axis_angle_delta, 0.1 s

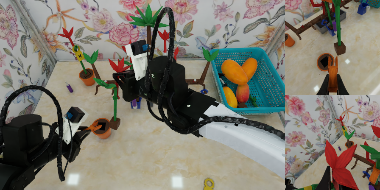R 351 103 323, 58 79 -19, 69 -60 -39, 9. L 232 213 201, 68 -43 -59, -61 -78 -14, 13. Camera -2 -1 710, 59 7 -80, 4 -100 -5

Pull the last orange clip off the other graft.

right position: -1.8 6.8 -0.3; rotation: -0.45 -0.44 0.78 16.6; gripper: 0.0
left position: -3.0 3.6 -4.5; rotation: -0.41 0.82 0.39 7.1; gripper: 0.0
